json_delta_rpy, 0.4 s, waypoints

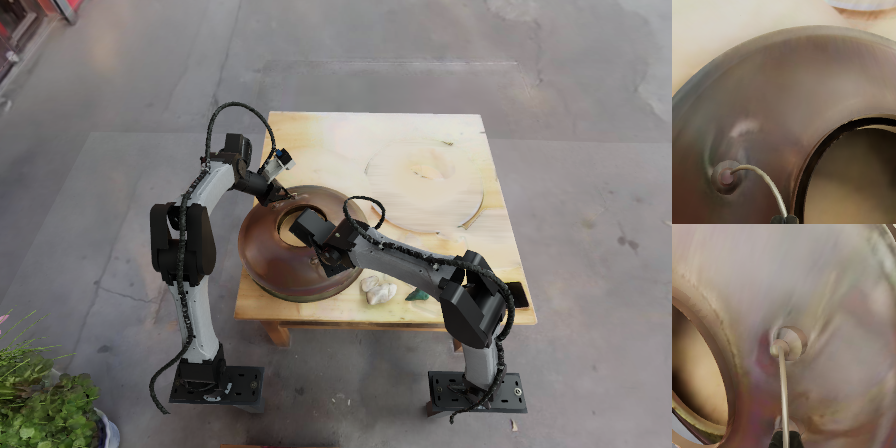R 292 45 121, 42 11 -90, -80 -42 -43, 3. L 474 170 112, 21 -65 -73, -81 -54 24, 3. Camera -124 1 935, 52 3 -85, 3 -100 -2

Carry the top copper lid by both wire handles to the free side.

{"right": {"position": {"x": -1.8, "y": -1.0, "z": -1.0}, "rotation": {"roll": -0.8, "pitch": 0.6, "yaw": 0.7}, "grip": 0.00}, "left": {"position": {"x": -4.3, "y": 0.1, "z": -0.6}, "rotation": {"roll": -0.1, "pitch": 0.9, "yaw": -0.6}, "grip": 0.02}}
